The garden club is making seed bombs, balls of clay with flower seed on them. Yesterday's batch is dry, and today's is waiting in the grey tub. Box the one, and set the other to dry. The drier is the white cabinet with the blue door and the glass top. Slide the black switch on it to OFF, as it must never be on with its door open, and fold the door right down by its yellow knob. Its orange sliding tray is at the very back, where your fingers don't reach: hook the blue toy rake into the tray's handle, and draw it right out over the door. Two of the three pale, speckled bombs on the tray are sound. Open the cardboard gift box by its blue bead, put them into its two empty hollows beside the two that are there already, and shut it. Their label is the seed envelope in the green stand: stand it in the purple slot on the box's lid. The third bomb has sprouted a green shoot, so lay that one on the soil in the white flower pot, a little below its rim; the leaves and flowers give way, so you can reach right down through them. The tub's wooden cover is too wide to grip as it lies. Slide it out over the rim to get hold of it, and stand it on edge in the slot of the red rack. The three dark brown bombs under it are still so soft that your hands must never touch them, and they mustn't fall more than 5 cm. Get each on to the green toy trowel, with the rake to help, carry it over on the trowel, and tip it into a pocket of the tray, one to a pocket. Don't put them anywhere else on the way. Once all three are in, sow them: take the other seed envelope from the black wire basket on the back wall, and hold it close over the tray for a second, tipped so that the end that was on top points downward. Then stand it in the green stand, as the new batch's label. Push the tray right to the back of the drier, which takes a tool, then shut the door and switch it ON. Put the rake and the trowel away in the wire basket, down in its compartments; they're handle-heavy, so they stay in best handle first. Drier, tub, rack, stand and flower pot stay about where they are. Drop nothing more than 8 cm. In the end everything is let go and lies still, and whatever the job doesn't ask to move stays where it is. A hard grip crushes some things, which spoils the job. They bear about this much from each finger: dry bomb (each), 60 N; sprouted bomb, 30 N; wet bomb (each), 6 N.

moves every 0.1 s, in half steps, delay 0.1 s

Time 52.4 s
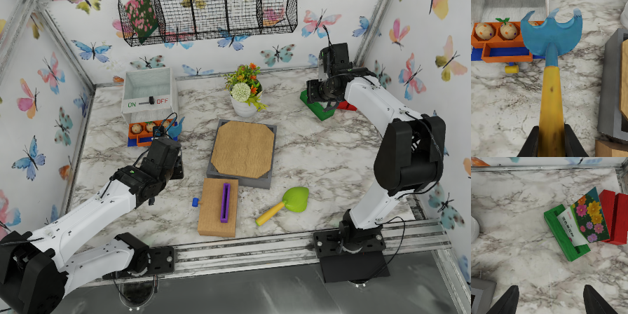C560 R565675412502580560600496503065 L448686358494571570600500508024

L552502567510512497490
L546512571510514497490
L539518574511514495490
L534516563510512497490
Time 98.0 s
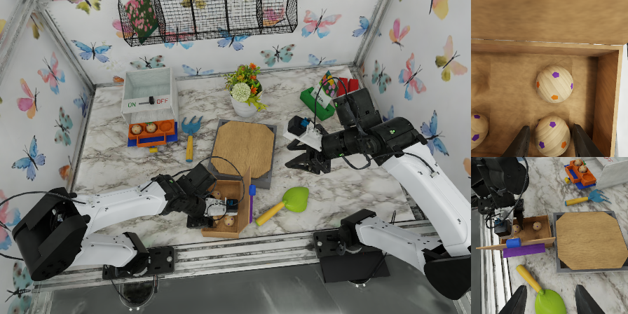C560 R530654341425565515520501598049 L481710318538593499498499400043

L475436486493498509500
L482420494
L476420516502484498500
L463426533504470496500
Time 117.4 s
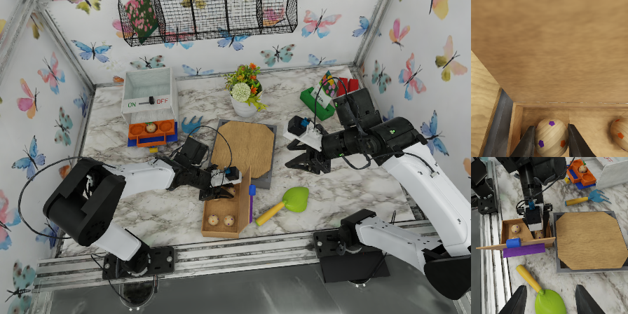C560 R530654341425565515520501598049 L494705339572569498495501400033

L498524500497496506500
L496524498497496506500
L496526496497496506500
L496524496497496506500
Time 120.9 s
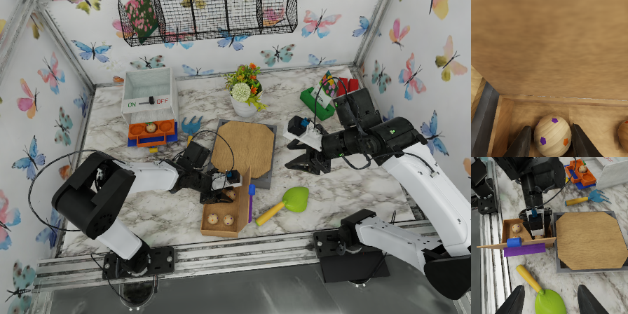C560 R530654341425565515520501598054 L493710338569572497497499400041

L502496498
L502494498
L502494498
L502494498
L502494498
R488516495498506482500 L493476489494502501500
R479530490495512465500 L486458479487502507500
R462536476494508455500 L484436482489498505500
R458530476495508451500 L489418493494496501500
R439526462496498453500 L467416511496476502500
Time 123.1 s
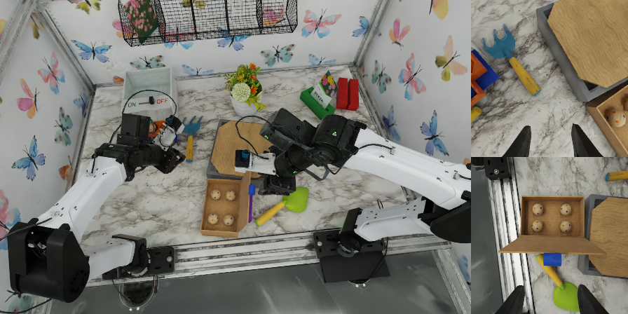C560 R513663326453588502506501600054 L452683361536579549583497445041

R501492506 L390488604508420501500
R501492506 L388492606510420503500
R499494506 L385492608512418503500
R500494504 L396496605510428503500
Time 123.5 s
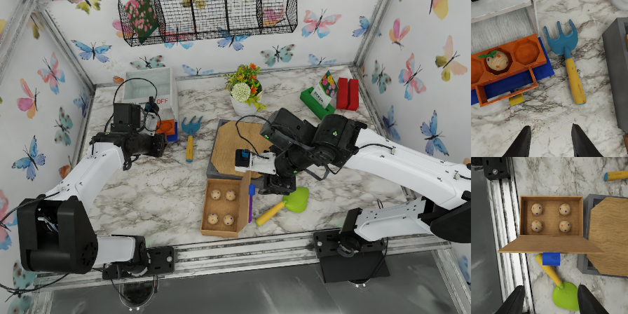C560 R513662327453588503507501600054 L435686374512582556598498481041

L404502602508436503500
L435492576510456501500
L462484547512474501500
L482476524514486501500
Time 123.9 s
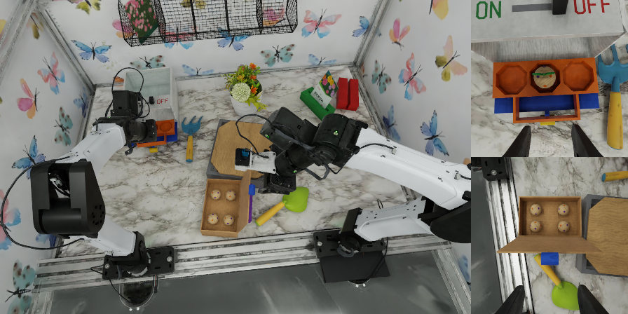C560 R513662327453588503507500600054 L424689386495583555600501508041

L488474521514492501500
L490474519512494499500
L492474519512496499500
L492474519512496499500
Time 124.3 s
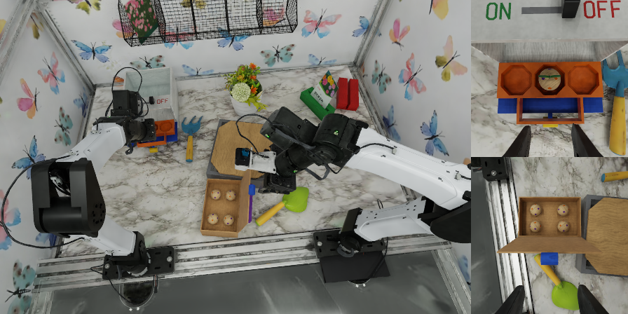C560 R513662327453588504508500600054 L423689386493583555599501512041

L492476519512496499500
L492474519512496499500
L492476519512496499500
L492476519512496499500
L492476519512496501500
L492476519512496501500
L492476519512496501500
L492476519512496499500
L494476520512496499500
L494476518510498499500
L495478516510498499500
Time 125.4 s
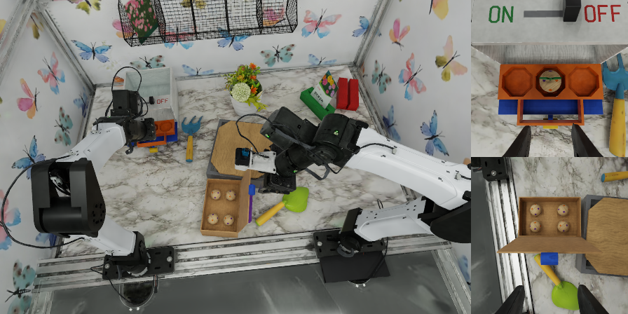C560 R513662327453588504508500600054 L422689387492582556599501512041

L495480514510498501500
L495482512508498501500
L495482512508498501500
L495484510508498501500
L495484512508498501500
L495484510508498499500
L495484510508498499500
R484514504502500504500 L495484510508498499500
R467528509503502508500 L495484510508498499500
R469528509503502508500 L495484510508498499500
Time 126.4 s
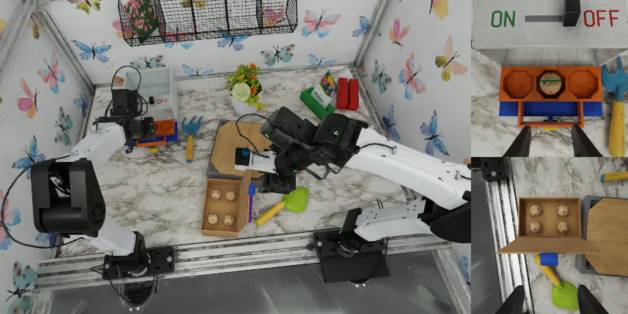C560 R513662328452588504508500600054 L422688388492582557599501513041

R471542507 L495484508506498501500
R471542505 L499486506
R474544504 L500488504
R480542500500500500500 L500488504
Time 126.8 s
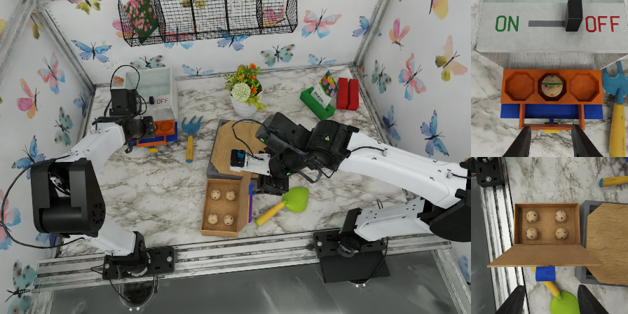C560 R509666329450587505509499600054 L422688388492581558599501513041

R486538499500500498500 L500488504
R492534497 L500488504
R494534495498500496500 L500488504
R496534496 L500490504
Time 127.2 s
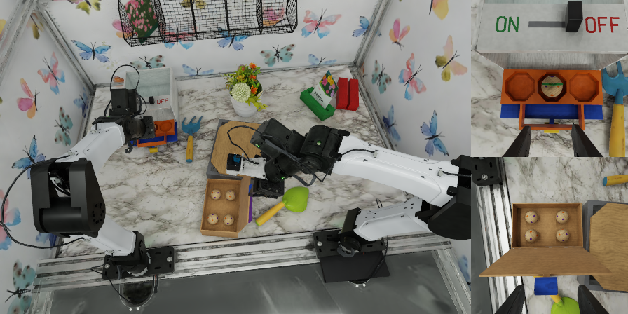C560 R508670328451587505509499600054 L422688388492581558599501513041

R496534496496498496500 L500492502
R496534496 L500494500
R498530496 L500496500
R498524496 L500496500
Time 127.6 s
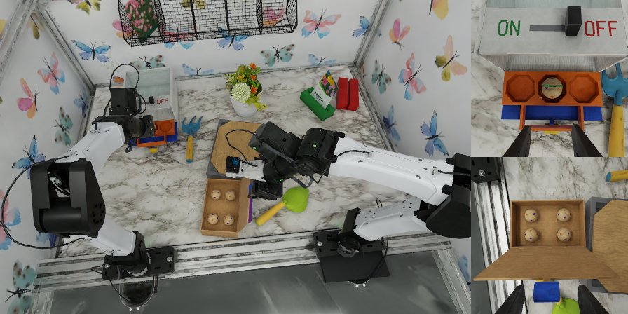C560 R507673328452588505509500600054 L422687389491581559599501514041

R498518496
R498516496
R499516494
R499516494
R499516494
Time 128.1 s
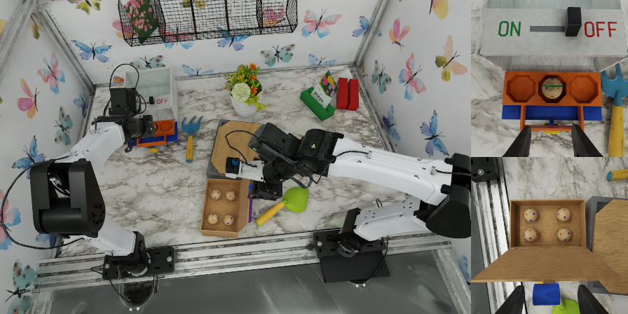C560 R507674328452588505509500600054 L422687389491580559599501514041

R499516494
R500516496
R500514496
R500510498
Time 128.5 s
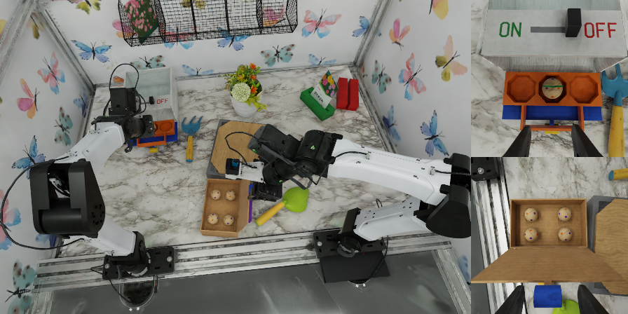C560 R507675328453588504509500600054 L421686389491580559599501514041

R498506498
R498506498
R500506498
R500506498
R500506498
R500506498
R500506498
R500506498
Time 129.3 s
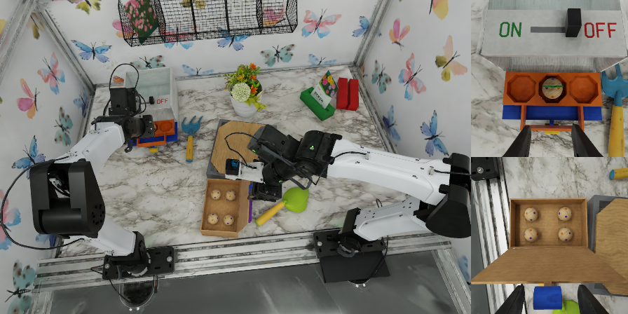C560 R507675328453588504509500600054 L421686389491580559599501514041

R500504498
hold
hold
R500500500500500500495
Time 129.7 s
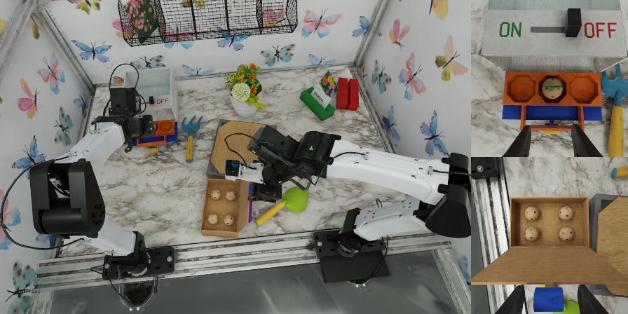C560 R507676328453588504509500600054 L421686389491580559599501514041

R500500500500500500495
R500500500500500498494
R500500500500500498494
R500500500500500500494
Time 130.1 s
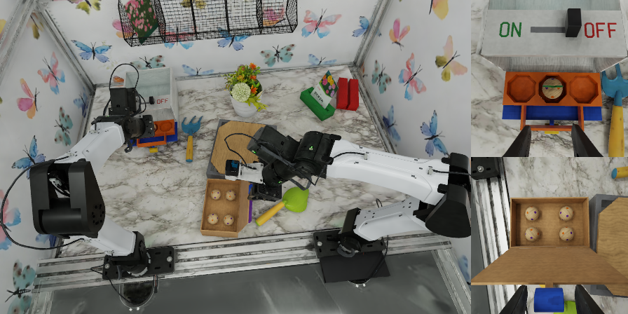C560 R507676328453588503508501600047 L421686389491580559599501514041

R500498500500500500494
R500496500500500500494
R500496500502500500494
R500496500502500500494
